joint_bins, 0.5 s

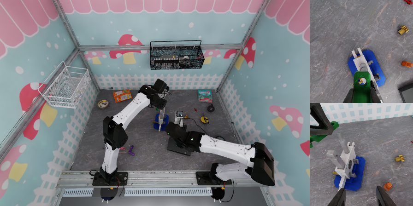R joints 60 75 52 -21 47 43, 273 -75 193, 87 7 -48, 1 -99 -11, 42. L joints -37 118 121 -64 0 0, 401 1 206, 39 -29 -87, -60 -80 0, 20. Camera -125 46 876, 63 -1 -78, -1 -100 0

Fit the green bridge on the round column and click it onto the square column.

128 128 128 128 128 128 115 128 126 118 136 127 127 19
